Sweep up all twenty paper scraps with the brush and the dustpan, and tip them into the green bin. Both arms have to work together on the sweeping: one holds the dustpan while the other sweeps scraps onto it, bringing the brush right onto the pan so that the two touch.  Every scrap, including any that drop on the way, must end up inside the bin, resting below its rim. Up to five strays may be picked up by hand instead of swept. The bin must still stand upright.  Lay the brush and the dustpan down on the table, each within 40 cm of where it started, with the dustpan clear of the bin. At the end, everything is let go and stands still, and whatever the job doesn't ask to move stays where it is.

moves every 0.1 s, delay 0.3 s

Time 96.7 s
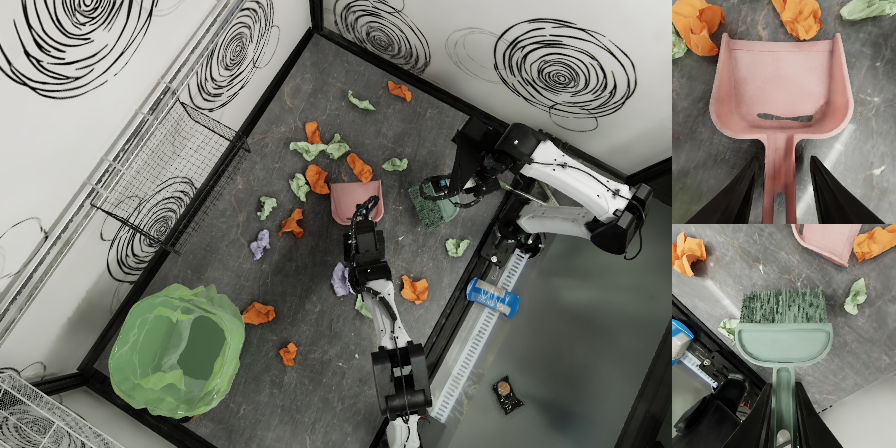C579 R578768327484599494466501594022 L518801303498584555600499506054

R499501496497499500490
R499501496497499500490
R499501496497499500490
R499501496497499500490
R499501496497499500490
R499501496497499500490
R499501496497499500490 L500500500500500500460
R499501496497499500490 L500500500500500500460
R499501496497499500490 L500500500500500500465
R499501496497499500490 L500500500500500500476
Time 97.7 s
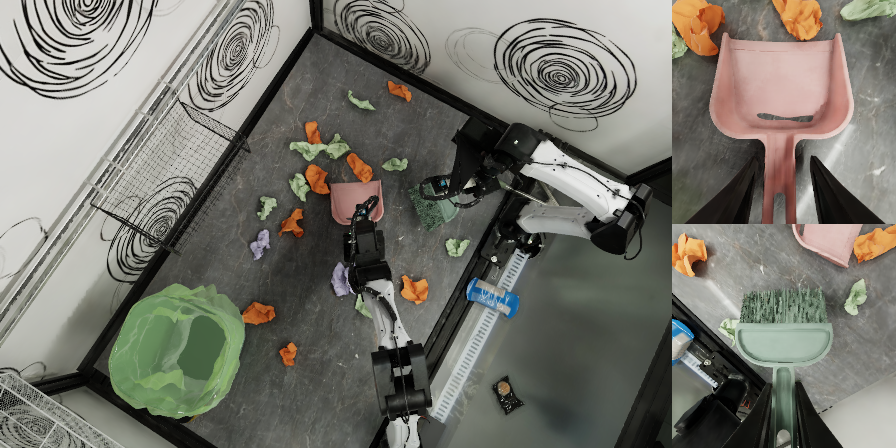C579 R578768327484599493466501594022 L518801303498583555600498507044

R499501497 L500500500500500500476
R500501498 L500500500500500500476
L499487502501501500490
L498475505503501500490
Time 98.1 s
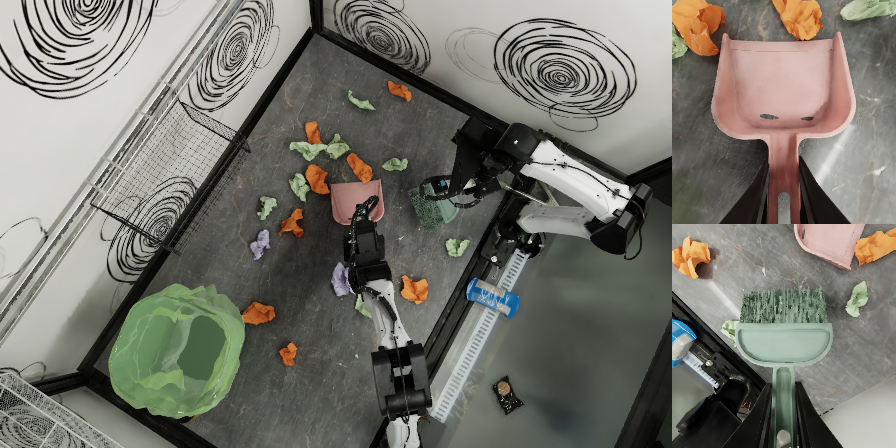C579 R577768326483598492466502594022 L518801303498583555600498507025

L499466505
L500458504
L500463504502501500490
L500468504503501500490
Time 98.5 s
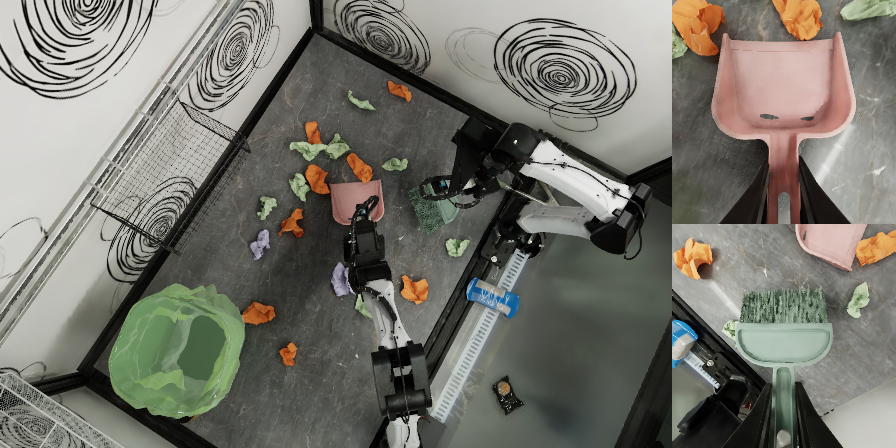C579 R577768326483598491466503594022 L518801303498584555600498507025

L500475504503501500490
L500480503
L500482503503501500490
L500482504503501500490
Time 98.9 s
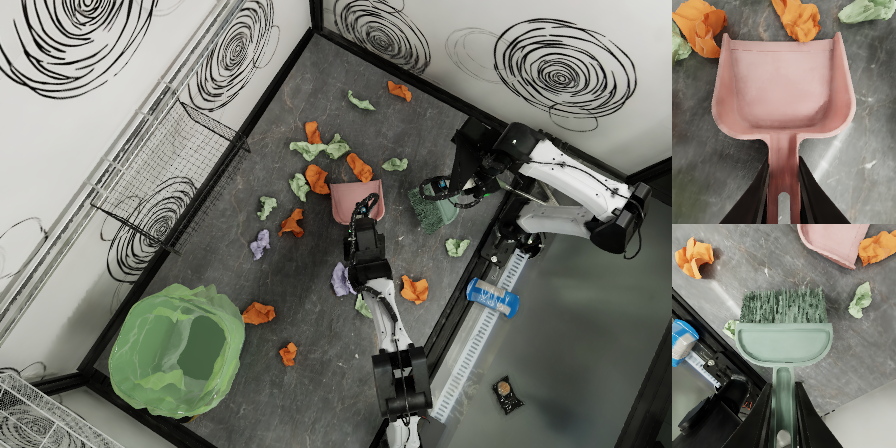C579 R577768326484598490465503594022 L519798302498585552600498507025

L500482504503501500490
L500482504503501500490
L500482504503501500490
L500481504504501500490
L500481505504501500490
L500481505504501500490
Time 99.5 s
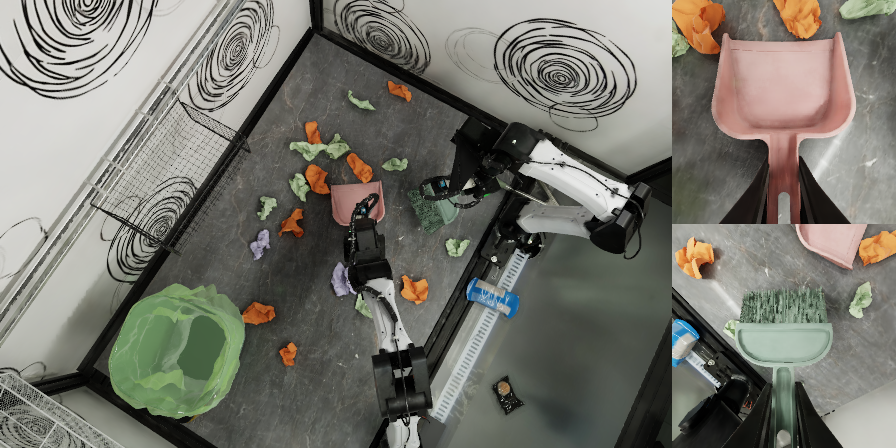C579 R577768326484598490465504594022 L519799302498586552600498507025

L500481505504500500490
L500481505504500500490
L500481505504501500490
L500481505504501500490
L500481505504501500490
L500481505504501500490
L500481505504501500490
L500482505504500500490
L499484506504500501490
L499490505
L500496503
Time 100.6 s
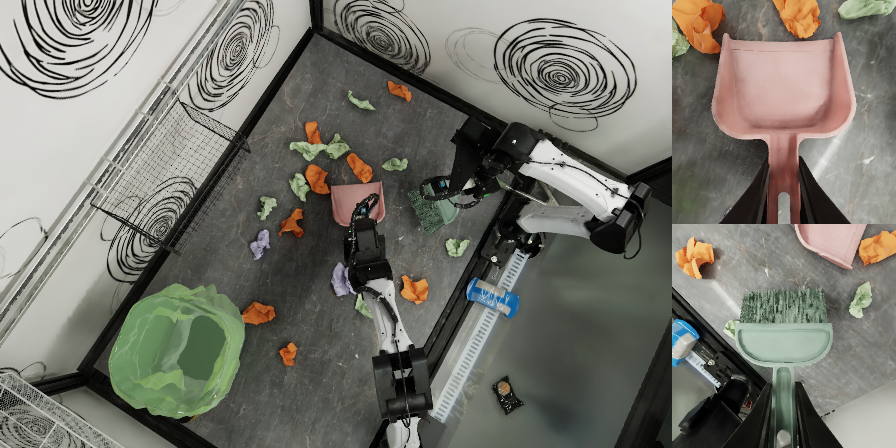C579 R577768326484598490465504594022 L519797302499586552600498506025

L500498502
L500498502
L500498502
L500498502
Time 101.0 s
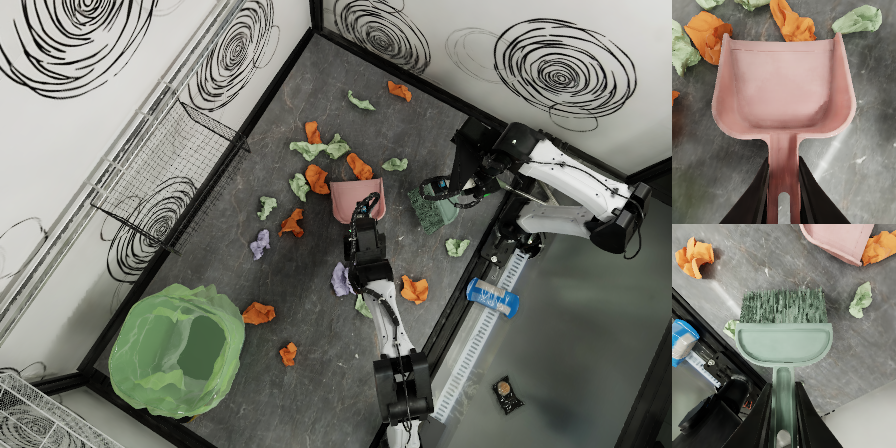C579 R577768326484598490465504594022 L519795302498584554600498506025

L500498502
L499498502
L499498502
L499498502
L499498502
L499498502
L499486499502500500490
R500500501 L499474497504501500490
R500500502502500500490 L499469491505502500490
R499499503 L499471485505503500490
R499499503 L497487473502504499490
R500499504503500500490 L495503465499504499490
R499499504503500500490 L495513460498505499490
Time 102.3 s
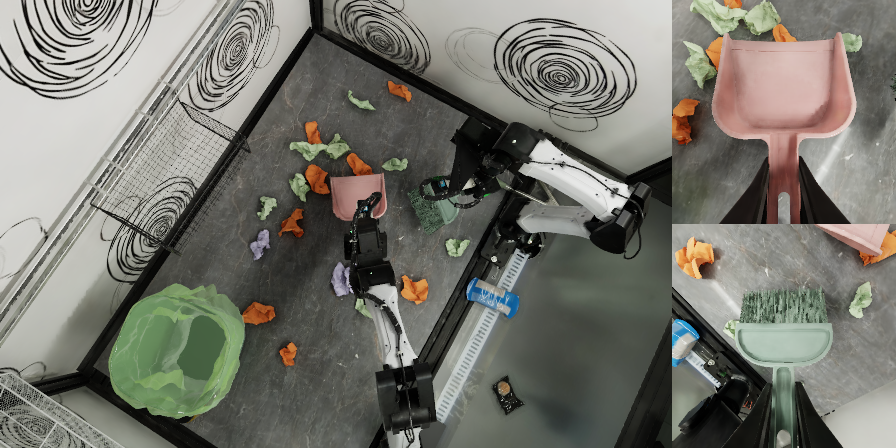C579 R577768326484598490465504594022 L519788303498582558600499506025

R500499504503500500490 L495513460498505499490
R500499505503501500490 L497510462500506499490
R500499505503501500490 L497507464501506499490
R488497503504495501490 L497507464501506499490
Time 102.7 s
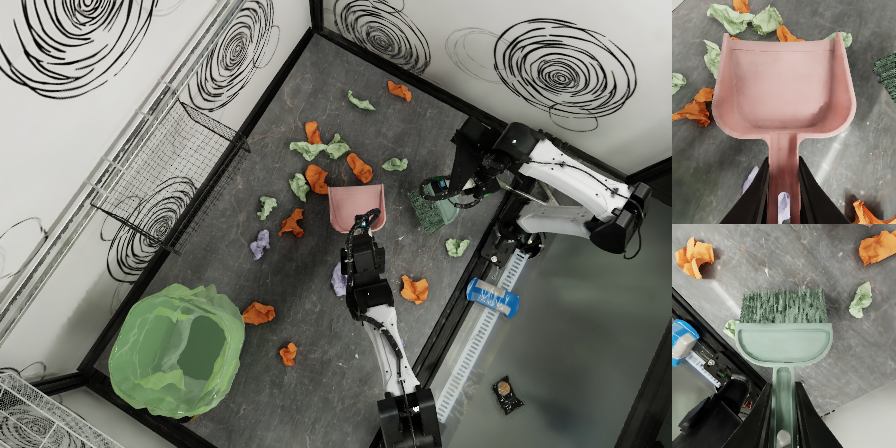C579 R577768326484598490465504594022 L517783292499581559600498504025

R476494502505490503490 L497508463500506499490
R466493500505486503490 L498510461499507498490
R463492500506485504490 L499512458498507498490
R463493499506484504490 L501513456497507497490
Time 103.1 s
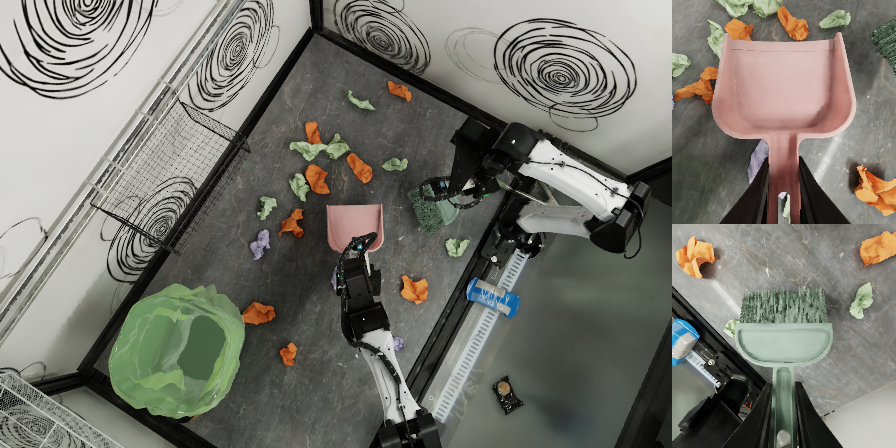C579 R577768325484598490465504593022 L515783281501580560600498501025

R464493498505484503490 L503514454497507497490
R463493498505483503490 L504515452496508496490
R462493498505483503490 L504516451496508496490
R463494496504482504490 L505517450496508495490
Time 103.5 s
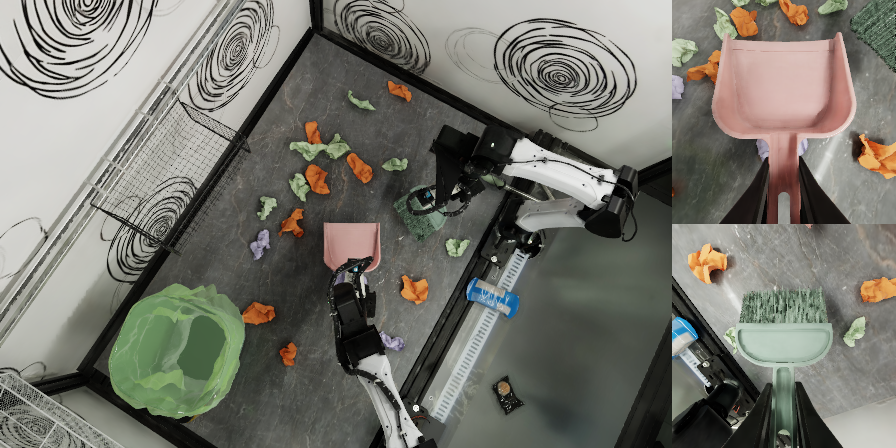C579 R568767323486598488449503586022 L512783269502580560600499498025

R463494496504482503490 L507517450496509495490
R464494495503482503490 L508517450496509494490
R464495494503481503490 L509516450496510493490
R466496493502481502490 L511516450496510493490
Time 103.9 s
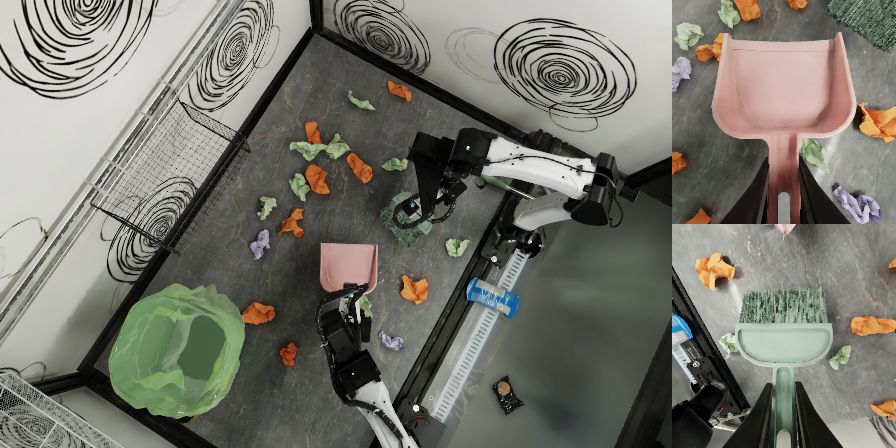C579 R556766320488598486433502574022 L509783254504579561600499495025

R468497492502480501490 L514516450496510492490
R468497492501480501490 L517516450496510491490
R469498491501479500490 L518515451497510490490
R470498491501479500490 L519514452498510489490
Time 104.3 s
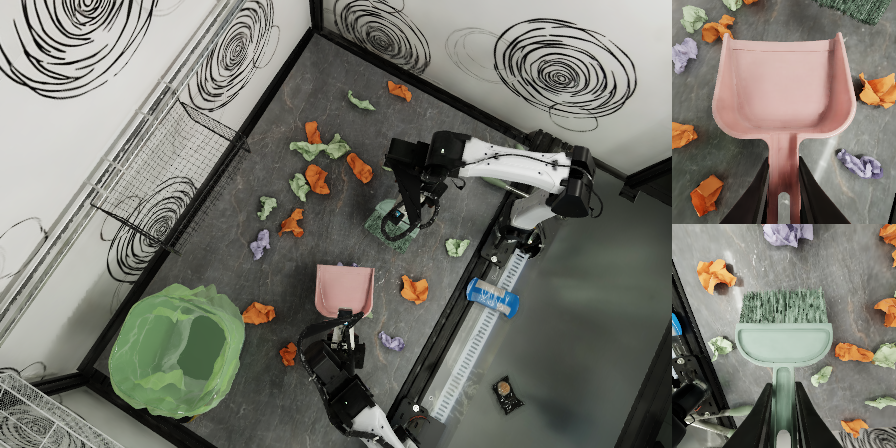C579 R545766317490598485420501560022 L506783240505580560600500492025

R470498490501479500490 L521513454499511488490
R472499490501480500490 L521511456500511488490
R473499490500480500490 L521509459501511487490
R477505492502483500490 L523516466500510487490
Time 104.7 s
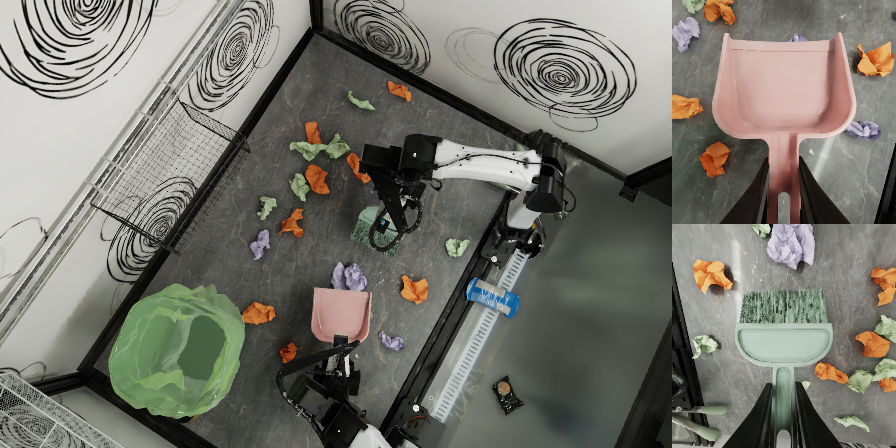C579 R535766315492598484411500546022 L504783227506580559599500490025

R481510495504485500490 L525523473500510488490
R491520495505491498490 L526532486499509489490
R495525497506496498490 L527541494497506489490
R497527496507499499490 L525542498495505489490
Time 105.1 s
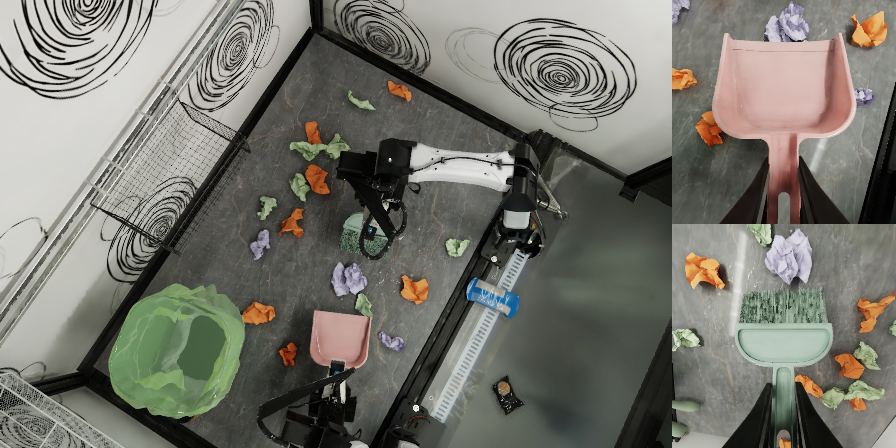C579 R524767312494598483404499526022 L502786212511582557599497486025

R497529495507500499490 L519539499494503492490
R493521486506500500490 L514527498495501493490
R488513480505501502490 L515519497497500493490
R486506472504502503490 L516513496497499491490
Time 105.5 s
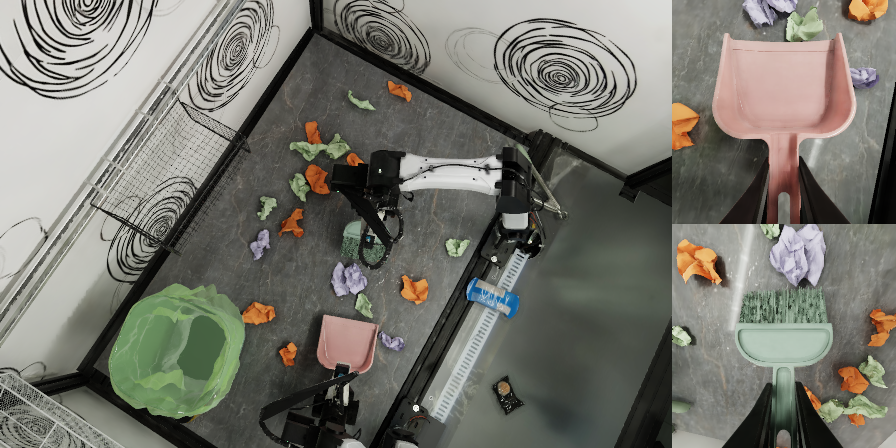C579 R523774310498599485402501520022 L505795210516583554598494480025

R486502468503503503490 L519512496497500490490
R487501466503504502490 L521512495497500489490
R486500466503504502490 L522512495497500488490
R487499466503504501490 L523512495497500488490
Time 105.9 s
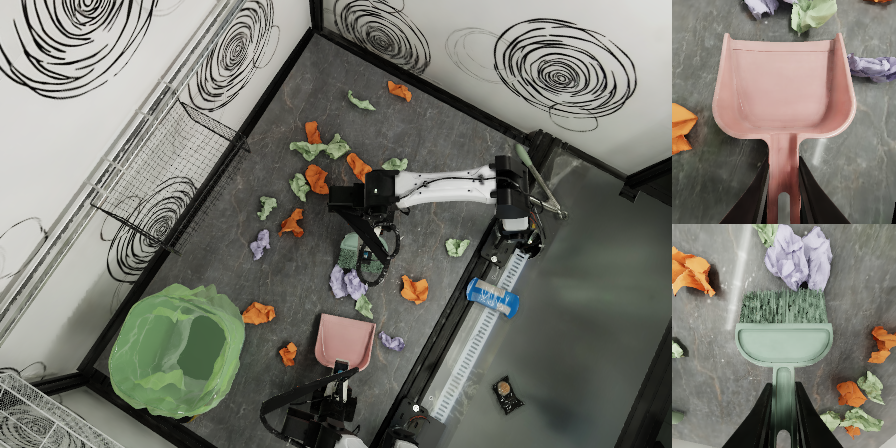C579 R521778301498599488402500518022 L503798211513584553598497480025

R489499465502504501490 L523512495497500488490
R490498465502505501490 L523512495497500488490
R491498465502505500490 L523511495498500488490
R491497467502504501490 L523511495498500488490
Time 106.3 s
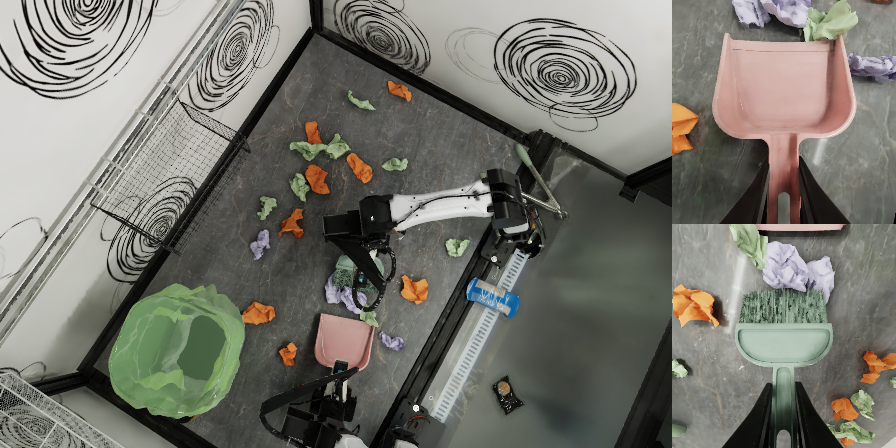C579 R518778289497599488401499517022 L503798211513584553598498480025

R491496468503504501490 L520509496498500489490
R493498470503504500490 L517507497498500491490
R492499468501504500490 L517505499500500491490
R491505465499504501490 L517505499500499491490
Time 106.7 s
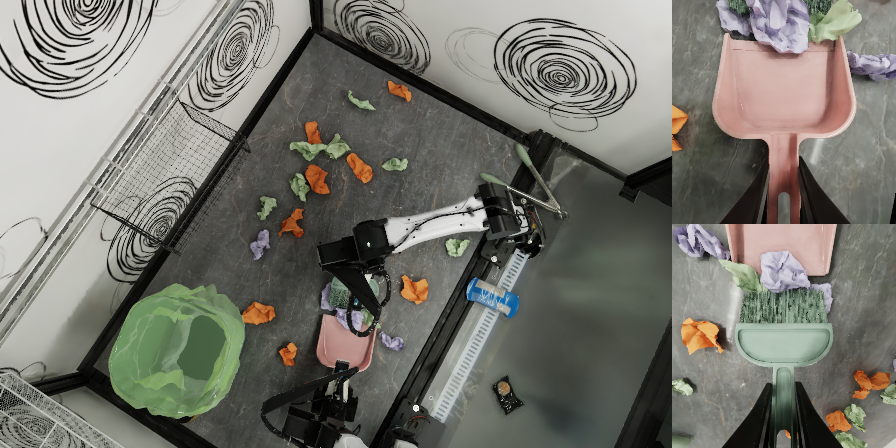C579 R515777277496599489402498517022 L505799210515584551598495480025

R489510460496503502490 L518505499500499490490
R490501471494502503490 L517505499500499490490
R491490482492501504490 L516505499501499491490
R494483492490501504490 L515504500502499491490
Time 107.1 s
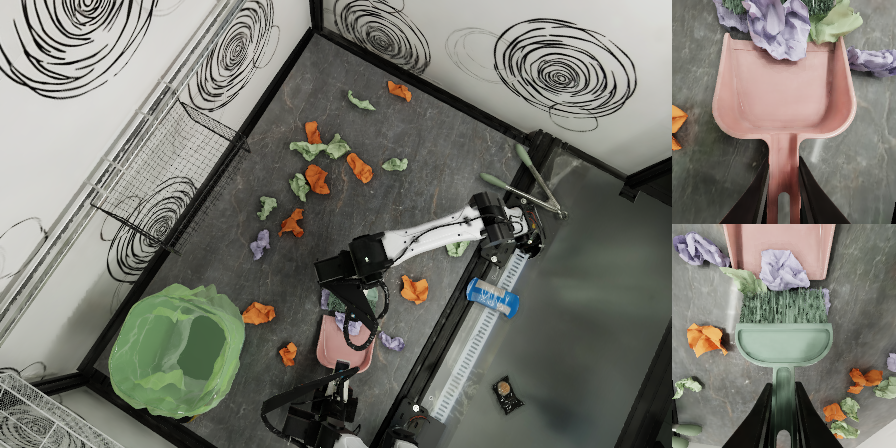C579 R515775273497600496402498519022 L504799210514585551598496479025

R498477500490501503490 L514504500503499492490
R503476512490501502490 L513504500503499492490
R507474518492499502490 L512504501503500493490
R509474520494499502490 L512504500503500493490
